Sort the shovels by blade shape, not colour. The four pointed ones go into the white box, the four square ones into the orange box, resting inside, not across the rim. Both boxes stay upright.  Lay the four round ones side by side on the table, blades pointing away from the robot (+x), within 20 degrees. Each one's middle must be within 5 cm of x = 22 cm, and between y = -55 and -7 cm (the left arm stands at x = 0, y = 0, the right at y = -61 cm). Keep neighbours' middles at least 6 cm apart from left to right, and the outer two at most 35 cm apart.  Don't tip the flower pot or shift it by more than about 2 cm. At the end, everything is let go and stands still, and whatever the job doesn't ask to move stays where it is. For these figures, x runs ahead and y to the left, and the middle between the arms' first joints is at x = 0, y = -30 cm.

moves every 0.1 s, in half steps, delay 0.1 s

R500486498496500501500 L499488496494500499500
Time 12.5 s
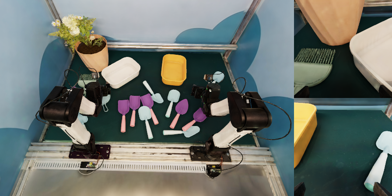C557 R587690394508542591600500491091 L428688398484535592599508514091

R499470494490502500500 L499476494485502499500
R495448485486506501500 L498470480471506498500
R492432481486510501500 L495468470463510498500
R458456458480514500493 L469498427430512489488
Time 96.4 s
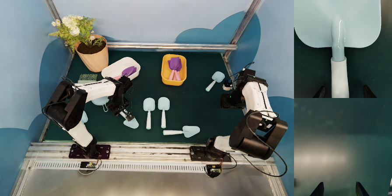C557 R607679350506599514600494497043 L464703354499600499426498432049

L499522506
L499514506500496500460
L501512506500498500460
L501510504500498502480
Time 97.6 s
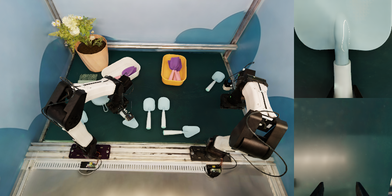C557 R607679350506599514600494497043 L464696354498600499426498432021

L490384490495496503490
L492424494495496503490
L498454502498498502490
L498480502
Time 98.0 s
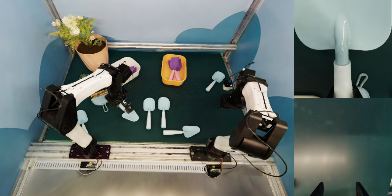C557 R607679350506599514600494497043 L465681355499600499426499432021

L498490502
L499494504
L499494506
L500494508
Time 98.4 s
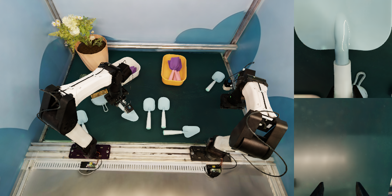C557 R607679350506599514600494497043 L464681354498600499426498432021

L500494508
L500494508
L501496506
L499498504
hold
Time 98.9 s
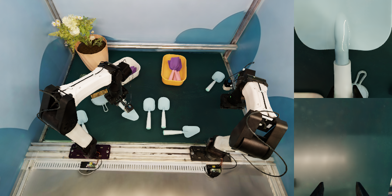C557 R607679350506599514600494497043 L465680355499600499426499432021

hold
hold
hold
hold
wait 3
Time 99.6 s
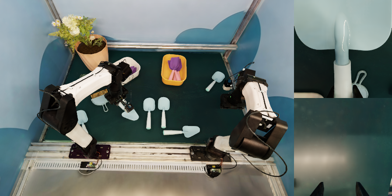C557 R607679350506599514600494497043 L465680355499600499426498432021

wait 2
L491494523501482504490
L483484543502464508490
L468486595508432508490
L456490631514406507490
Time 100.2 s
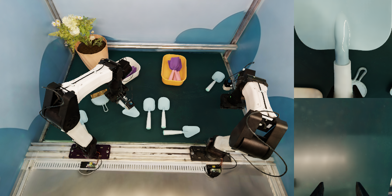C557 R607679350506599514600494497043 L464678362496600500437498422021

L446500652514388507490
L443506656514382507490
L446506652515384505490
L447506645515388505490
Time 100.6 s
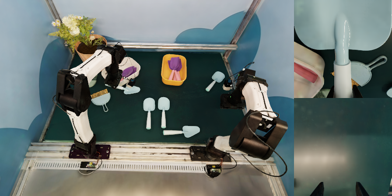C557 R607679350506599514600494497043 L455678389492600505489504401021

L452502642522396499490
L459500645528400496490
L463502644539410489490
L468504649548418485490
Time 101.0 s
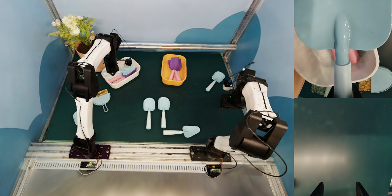C557 R607679350506599514600494497043 L449678414489598514538517409021

L475546598531444491490
L485582561511464495490
L496608530498484498490
L504624518490494502490
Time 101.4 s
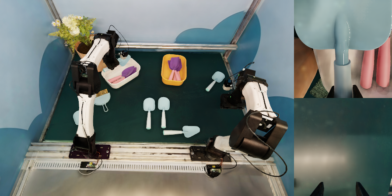C557 R607679350506599514600494497043 L446687424488597519558522422021

L503616512492498502490
L503600512496500501490
L502562510
L502532510504502501490
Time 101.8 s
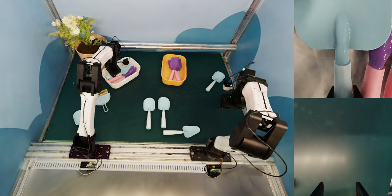C557 R607679350506599514600494497043 L446702424487598513559518421021

L502516508502502502515
L501508504502502502515
L500502502502502502512
L502498500
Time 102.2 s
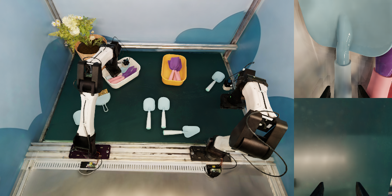C557 R607679350506599514600494497043 L446702425487598514559519421035

L502454500506502499500
L502408500510502498500
L501368494515498495500
L498338490521494493500
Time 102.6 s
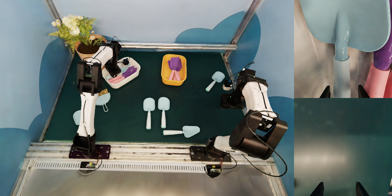C557 R607679350506599514600494497043 L446697424487598513559519421035

L488354466516482490500
L481386443508470488500
L473432418500454484500
L468468403496442480500
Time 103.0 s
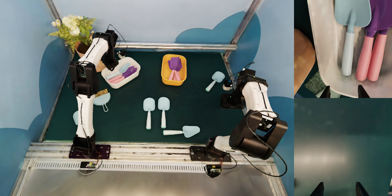C557 R607679350506599514600494497043 L443678418488598518568521430035

L465488389498436480505
L467488391506434480505
L467486382510432479505
L466484378512432481500
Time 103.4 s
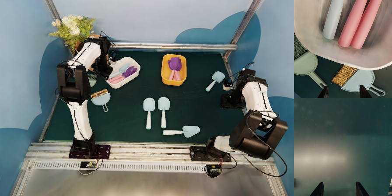C557 R607679350506599514600494497043 L436680395490599506588512453041

L466488366508430482500
L465494354503430485500
L468498347501430485500
L469500343497430488500
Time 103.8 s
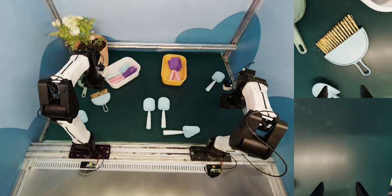C557 R607679350506599514600494497043 L429679371494600503599507486042

L472502340495432489506
L474502338493434489506
L475510342493438489505
L476518348496442491500
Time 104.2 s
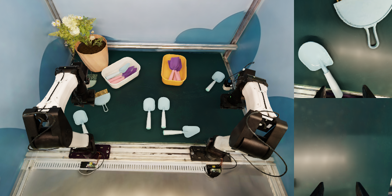C557 R607679350506599514600494497043 L423678345498600500598502521048

L475548372501450494500
L474574393503458497500
L483578426500472498500
L492566455498486498500
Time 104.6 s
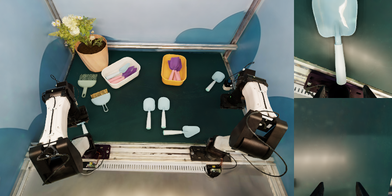C557 R607679350506599514600494497043 L419687324500600498587501548049

L495538489
L497522503506502501500
L495512507506504501500
L497510507506504501500
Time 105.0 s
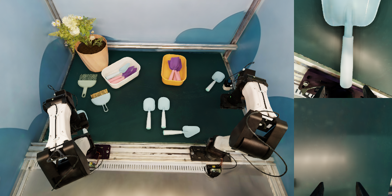C557 R607679350506599514600494497043 L419690322501600497586501550049

L499510504
L501510504
L501508504
L501504504
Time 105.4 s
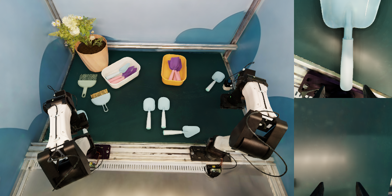C557 R607679350506599514600494497043 L419691322501600498587501549049

hold
hold
hold
hold
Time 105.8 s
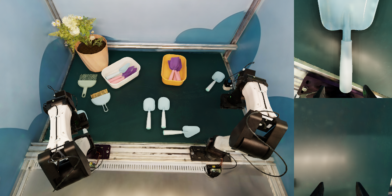C557 R607679350506599514600494497043 L419691323500600499587500549049

hold
L499524506
L502546516502500502500
L503556514
L502552516502500502500
L497540513
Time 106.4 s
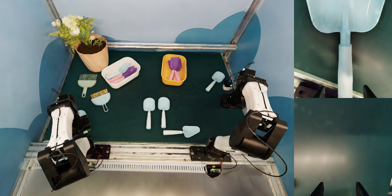C557 R607679350506599514600494497043 L420699322501600499588500548049

L496532509
L497524507
L499520504500500502500
L499512506
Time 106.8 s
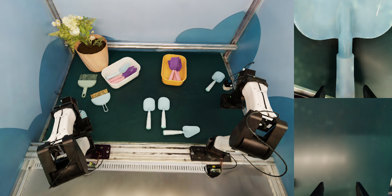C557 R607679350506599514600494497043 L420704322501600498588500548049

L499506504
L497500505500498502460
L498496502500498502460
L498496502500498500480
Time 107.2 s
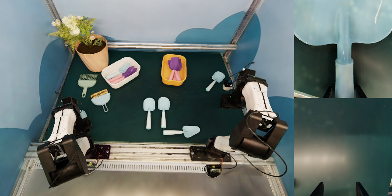C557 R607679350506599514600494497043 L420705323501600499588500547022

L498496500498498500488
L500496498498498500488
L502496498496498501488
L498474502494498499490
L495454507491498498490
L489412523491498498490
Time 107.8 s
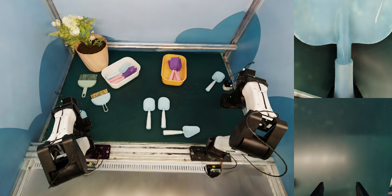C557 R607679350506599514600494497043 L419703324501600499588500548022

L484382536491500498490
L485398534498500500490
L489428523502500502490
L500466498
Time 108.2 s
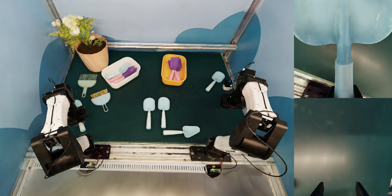C557 R607679350506599514600494497043 L416687332500600501588500548022

L502482491
L501486496
L500486500
L498486502
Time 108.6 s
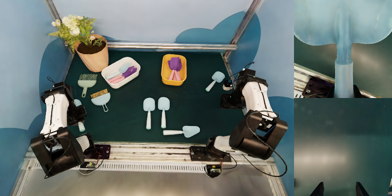C557 R607679350506599514600494497043 L417687331501600498588500548022

L498486502
L498488502
L498494500
hold
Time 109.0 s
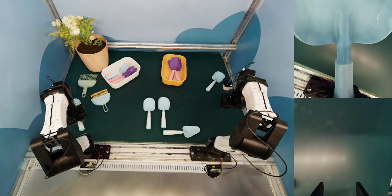C557 R607679350506599514600494497043 L416685331501600499588500548022

hold
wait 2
R505498523504510499500 L512494524502494502490
R511494547506522499500 L525488546507490503490
R511496586506540501500 L576490575506500501490
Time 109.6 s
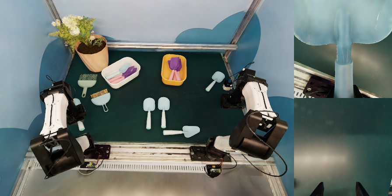C557 R607679351506599514600494494043 L418684333500600500588500547022

R509496615509552502500 L621498590504508499490
R506500626505560503500 L657504588502520500490
R503502624501564504500 L669506579504520499490
R501504625499566504506 L674506555504522499490
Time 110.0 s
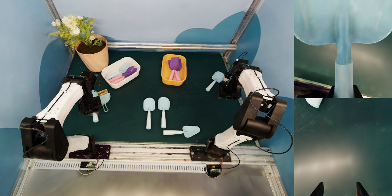C557 R608679370508599512596496471043 L441684345500600499596500528022

R501506621499566504506 L678506536504524499490
R502512618500562502505 L674508510502526500490
R503516620502558502500 L669508493502526500490
R505538614506548501500 L631530483502520500490
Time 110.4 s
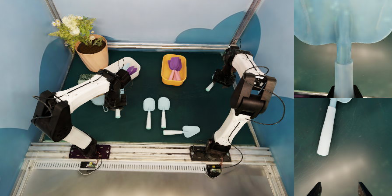C557 R608680392510599512584498446050 L470684348501600500600499505022

R507558605513540501500 L597550476500514502490
R506568554504526501500 L554582486502506500490
R502564520498514500500 L531602499503502497490
R501538506 L506608499502500500490
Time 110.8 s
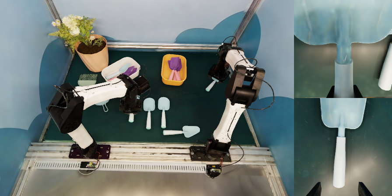C557 R609689403510599512575500434050 L482692345501600500600499496022

R500524500 L500598498498498502490
R500520500 L500568498498498502490
R500520498 L499544494499500504490
R500520498 L499524496500500502515
